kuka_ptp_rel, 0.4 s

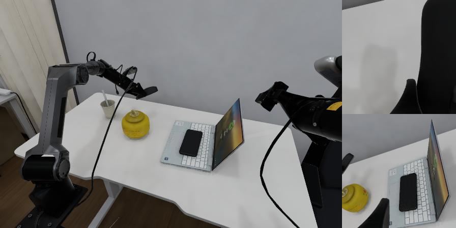R joints 16 32 -41 10 40 24, 205 -220 392, 81 35 -47, 8 -86 -50, 100. L joints 18 137 -113 -50 64 60, 545 314 158, 38 -61 -69, -47 -78 42, 64. Camera -189 -102 620, 77 27 -58, 33 -95 0

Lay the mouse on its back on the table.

R: PTP_REL {A1 6.87, A2 17.18, A3 -7.21, A4 -0.73, A5 -15.17, A6 14.38}
L: PTP_REL {A1 -4.04, A2 -11.13, A3 18.58, A4 -11.61, A5 -4.65, A6 -14.56}
L: GRIP(57.8)
